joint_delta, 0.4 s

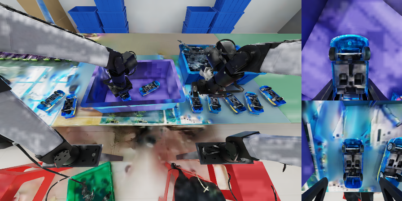R joints 14 74 48 -49 5 15, 246 -257 93, 25 -1 -97, -3 -100 0, 92. L joints -34 106 67 -46 -13 -71, 307 154 38, 20 16 -97, 60 -80 -1, 53. Camera -23 -1 458, 55 -1 -84, -2 -100 1

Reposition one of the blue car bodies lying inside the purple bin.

L501475540434500501483
